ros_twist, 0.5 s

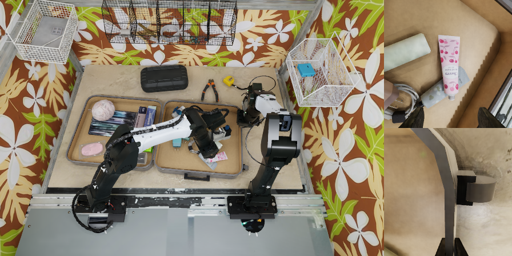R 354 -294 52, 7 15 -99, -8 -98 -15, 9. L 203 -133 102, -8 -32 -95, -90 -38 20, 58. Camera -150 -43 958, 47 -2 -88, 0 -100 2

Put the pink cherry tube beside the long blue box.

right_twist: {linear: {x: 0.000, y: 0.000, z: 0.000}, angular: {x: 0.00, y: 0.00, z: 0.00}}
right_gripper: {position: 0.005}
left_twist: {linear: {x: -0.001, y: -0.001, z: -0.002}, angular: {x: 0.00, y: 0.00, z: 0.00}}
left_gripper: {position: 0.057}
